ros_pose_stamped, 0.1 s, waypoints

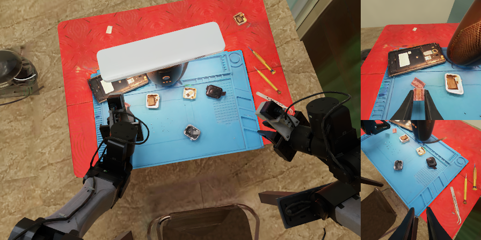R 220 -203 108, 49 42 -76, 65 -76 0, 23. L 376 132 41, 83 -13 -55, -16 -99 -1, 20. Camera 140 37 817, 22 -6 -97, -27 -96 0
right_pose: {position: {x: 0.2200, y: -0.2031, z: 0.1078}, orientation: {x: -0.881, y: -0.326, z: -0.323, w: 0.120}}
right_gripper: {position: 0.0235}
left_pose: {position: {x: 0.3758, y: 0.1321, z: 0.0411}, orientation: {x: 0.877, y: -0.072, z: 0.474, w: 0.035}}
left_gripper: {position: 0.0205}

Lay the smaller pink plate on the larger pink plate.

right_pose: {position: {x: 0.2198, y: -0.2025, z: 0.1082}, orientation: {x: -0.880, y: -0.328, z: -0.323, w: 0.119}}
right_gripper: {position: 0.0245}
left_pose: {position: {x: 0.3776, y: 0.1353, z: 0.0481}, orientation: {x: 0.869, y: -0.065, z: 0.489, w: 0.042}}
left_gripper: {position: 0.0156}
